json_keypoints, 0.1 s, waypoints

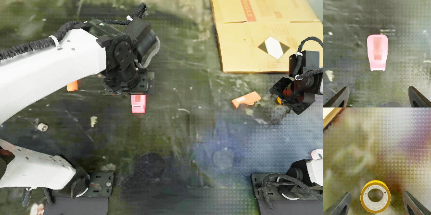R 302 -400 20, 30 -40 -87, -78 -63 2, 76. L 261 153 131, 22 -1 -98, 0 -100 1, 87. Camera -30 61 595, 45 1 -89, 1 -100 0
{"right": {"points": [265.8, -352.5, 124.4, 339.4, -370.0, 19.5, 264.6, -430.2, 21.1]}, "left": {"points": [234.9, 153.7, 248.0, 261.4, 99.3, 131.4, 261.4, 206.4, 130.6]}}

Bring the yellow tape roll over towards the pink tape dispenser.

{"right": {"points": [266.6, -350.9, 124.0, 341.2, -365.7, 19.3, 266.8, -427.9, 20.0]}, "left": {"points": [234.7, 153.2, 247.8, 260.1, 98.3, 131.0, 261.3, 206.0, 130.3]}}
